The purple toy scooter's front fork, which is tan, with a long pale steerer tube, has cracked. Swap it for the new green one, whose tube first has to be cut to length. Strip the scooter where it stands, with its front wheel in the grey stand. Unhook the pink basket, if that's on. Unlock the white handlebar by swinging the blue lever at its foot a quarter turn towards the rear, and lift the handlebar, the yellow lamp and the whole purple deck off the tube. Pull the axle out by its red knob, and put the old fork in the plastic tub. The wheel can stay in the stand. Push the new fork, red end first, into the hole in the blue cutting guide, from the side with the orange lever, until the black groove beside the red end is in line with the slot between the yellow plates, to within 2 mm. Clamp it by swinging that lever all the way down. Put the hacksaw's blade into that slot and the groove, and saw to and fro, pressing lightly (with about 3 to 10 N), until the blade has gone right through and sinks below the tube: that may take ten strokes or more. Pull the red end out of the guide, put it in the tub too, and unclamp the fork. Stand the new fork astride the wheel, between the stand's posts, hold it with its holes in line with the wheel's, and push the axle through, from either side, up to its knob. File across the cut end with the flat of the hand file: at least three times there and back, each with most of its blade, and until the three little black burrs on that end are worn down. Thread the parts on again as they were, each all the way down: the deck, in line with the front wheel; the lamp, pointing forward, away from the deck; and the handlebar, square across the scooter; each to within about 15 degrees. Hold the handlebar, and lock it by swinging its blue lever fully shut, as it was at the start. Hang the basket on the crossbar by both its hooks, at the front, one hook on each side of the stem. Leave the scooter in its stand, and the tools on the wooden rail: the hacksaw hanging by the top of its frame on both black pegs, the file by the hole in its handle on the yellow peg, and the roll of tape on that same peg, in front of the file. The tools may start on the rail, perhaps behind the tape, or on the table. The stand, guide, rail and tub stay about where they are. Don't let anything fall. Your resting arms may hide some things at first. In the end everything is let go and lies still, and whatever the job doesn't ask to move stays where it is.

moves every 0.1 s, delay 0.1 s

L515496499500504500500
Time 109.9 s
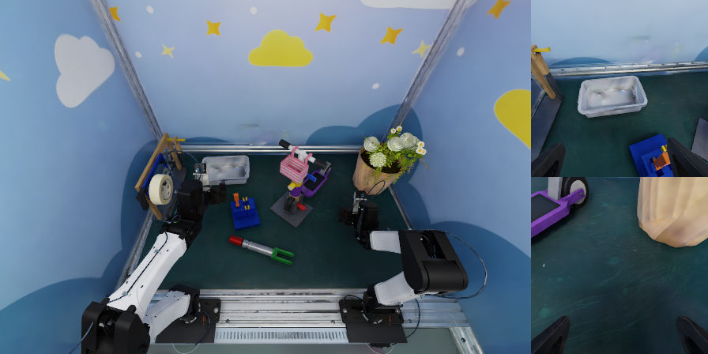C549 R598705378514557581599493487093 L452653378505532595600499495094

L530492498500509500500
L539489497499512500500
L542484498500512500500
L542477498501512500500
L541477498502512500500
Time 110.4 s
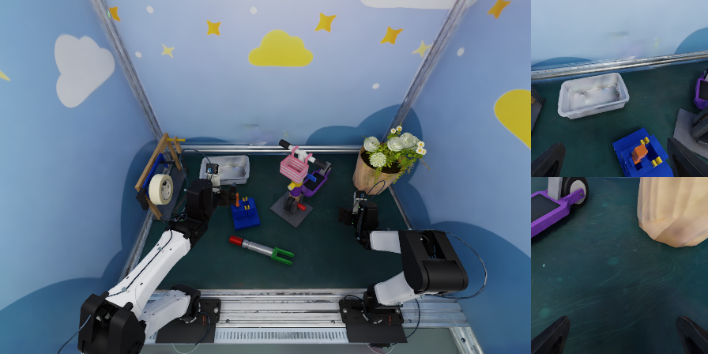C549 R598705378514557581599493487093 L469651376521534592598499478094

L541479498501512500500
L541480498501512500500
L541480498501512500500
L542480498501512500500
L543479497501513500500
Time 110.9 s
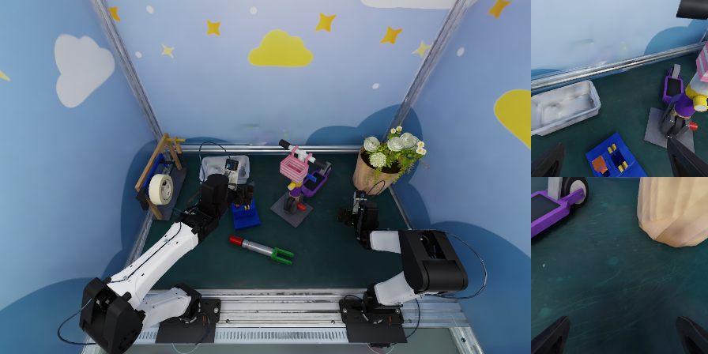C549 R598705378514557581599493487093 L485647375534535587593499463094

L543479497501513500500
L544479497501514500500
L544480496501514500500
L544480496501514500500
L543481496501514500500
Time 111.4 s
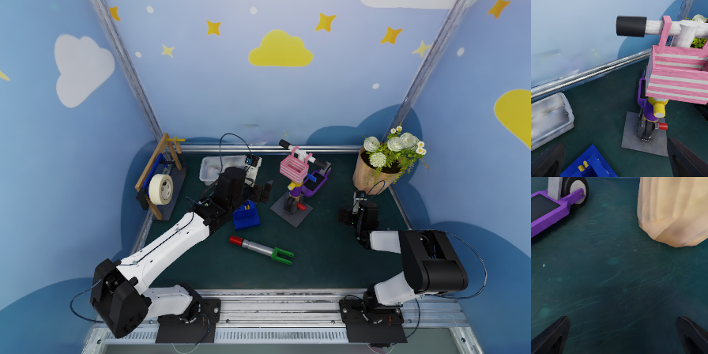C549 R598705378514557581599493487093 L501643374547536580586500449094

L539482496501513500500
L534483496501512500500
L528485496501510500500
L523486497501508499500
L519489500501506499500
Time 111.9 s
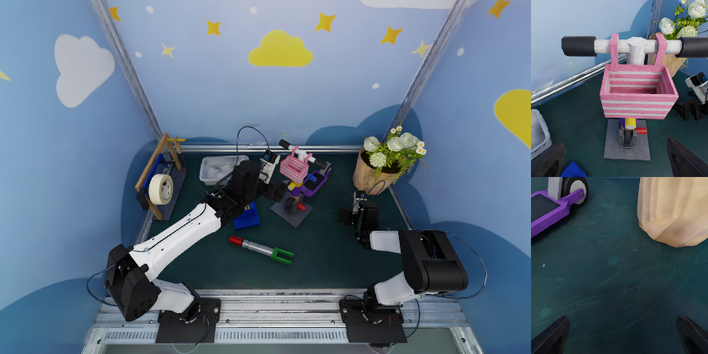C549 R598705378514557581599493487093 L513639373557537573579500439094

L516492503501504499500
L514493505501504499500
L513493505502503499500
L512491505502503499500
L512489505503503498500
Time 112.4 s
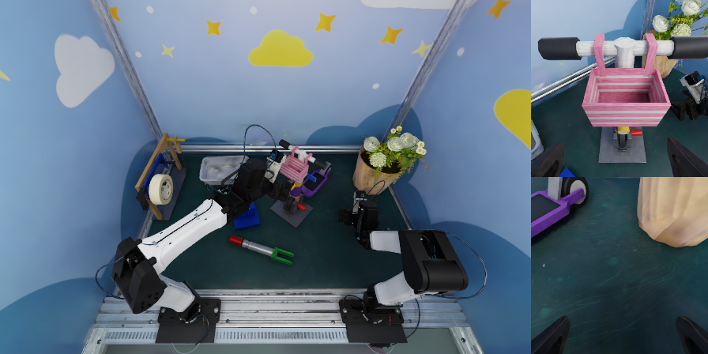C549 R598705378514557581599493487093 L517641374559539571577500437094

L512487505503503498500
L511486504503503498500
L509485503503502497500
L507485501503502497500
L506486501503502497500
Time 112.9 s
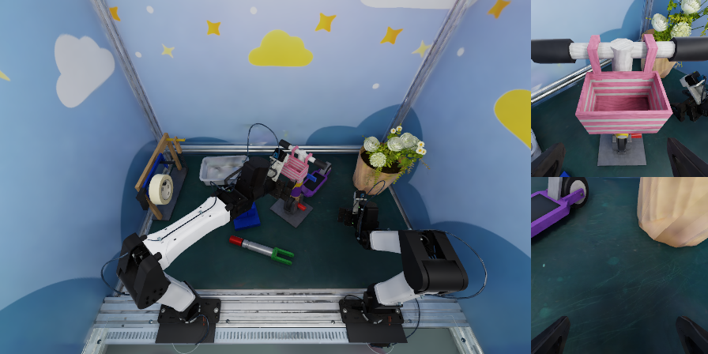C549 R598705378514557581599493487093 L519641375559539571577500436094

L506487501503502497500
L506487501503502498500
L505488501503501498500
L504491501502501498500
L502496501
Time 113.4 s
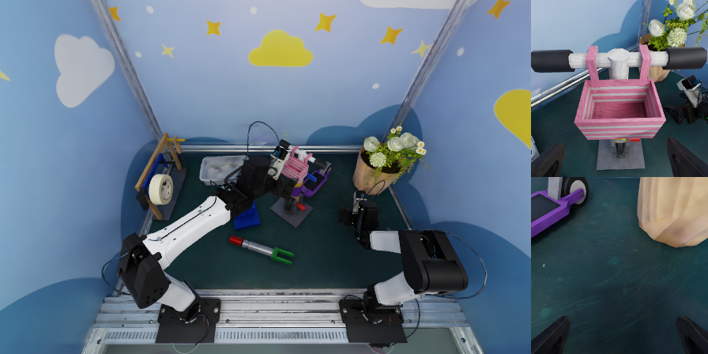C549 R598705378514557581599493487093 L520638375561536570576500435094

hold
hold
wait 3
L502501502
L504502504
L506503506
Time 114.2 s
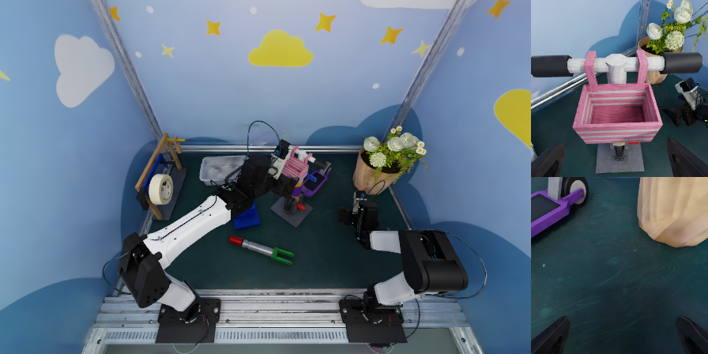C549 R598705378514557581599493487093 L521638376561536570575499434094

L506504507
L506503507501500500500
L506502507
L506502507
L507502507
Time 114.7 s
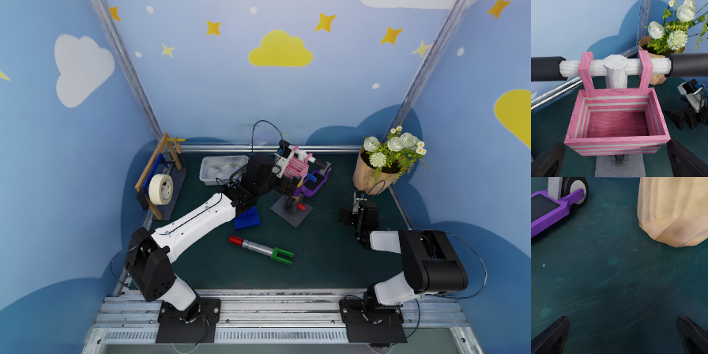C549 R598705378514557581599493487093 L523640379561536570575500434094

L505501505
L504501505
L505501505
L504501504
L504502505501500499500
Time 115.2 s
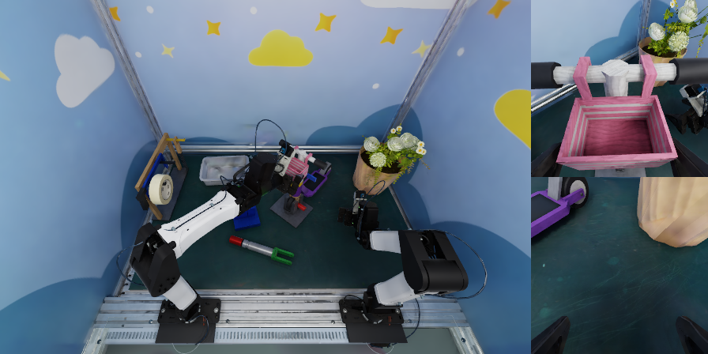C549 R598705378514557581599493487093 L525640381562535570575500434094

L505503505
L504503504
L503503503
L501501501
hold
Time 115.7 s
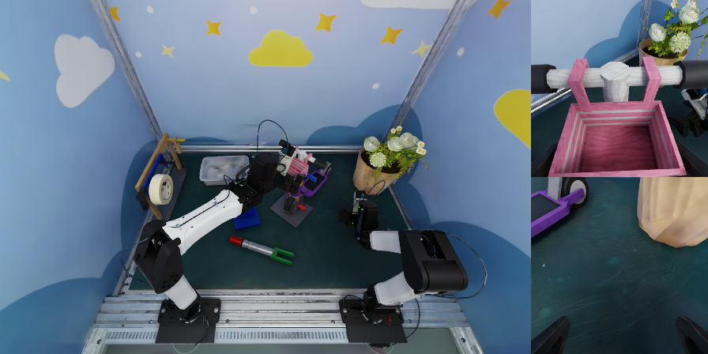C549 R598705378514557581599493487093 L527641382562534571575500434094

hold
L500500500500500500494
L500500500500500500494
L500500500500500500488
L500500500500500500488
L500501500500500500488
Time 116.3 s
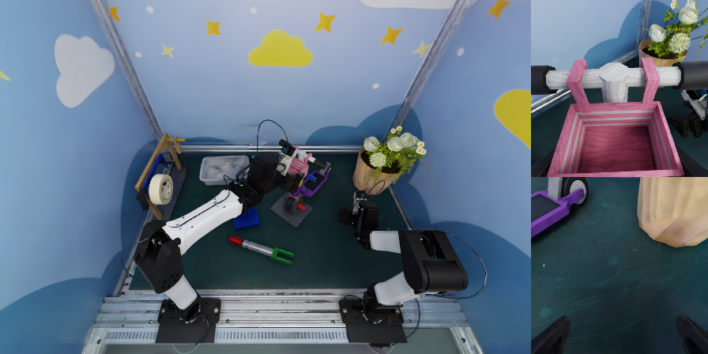C549 R598705378514557581599493487093 L527641382562534571575500434082

L500501500500500500488
L500501500500500500494
L500500500500500500494
L500501500500500500494
L500501500500500500504
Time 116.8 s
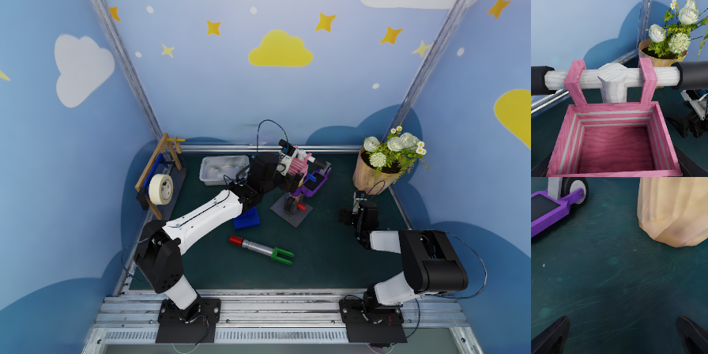C549 R598705378514557581599493487093 L527641382562534571575500434081

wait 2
L500495500
L500489500
L500484500
L499480499
L499480499
L498483498
L498492498
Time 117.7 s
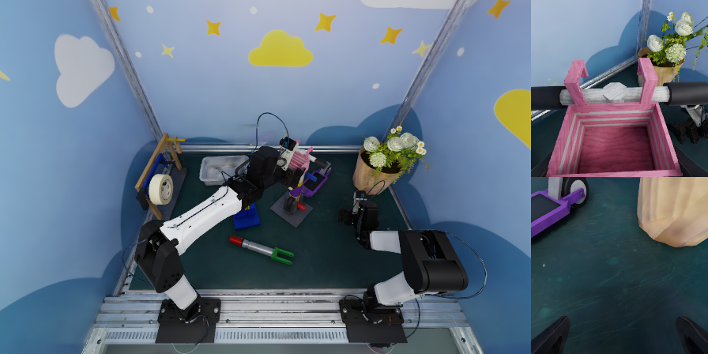C549 R598705378514557581599493487093 L527632382563531571575500434081

L498499498498500503500
L498505499497500503500
L499505499498500503500
L499504499
L499503499
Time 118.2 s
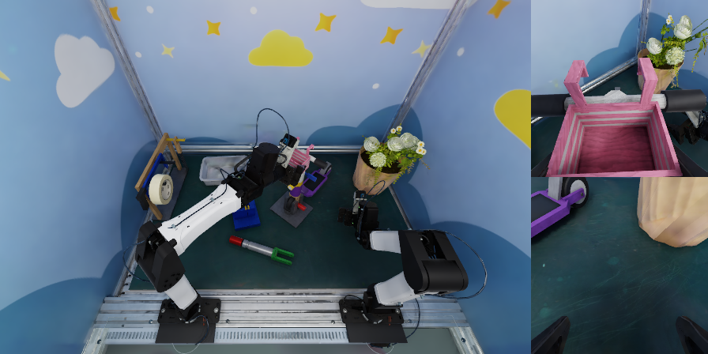C549 R598705378514557581599493487093 L527632382562533571575500434081

L499502499
hold
hold
hold
hold
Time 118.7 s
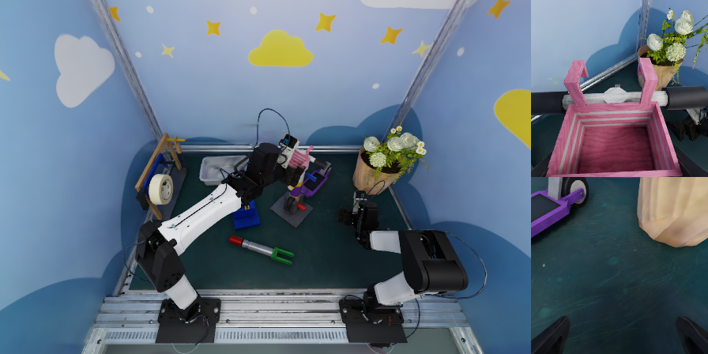C549 R598705378514557581599493487093 L527633382562535570575500434081

hold
L485499505500499499500
L471499509500498500500
L459499511500497500500
L464500507
L464500502500498499500
L464501500501499499500
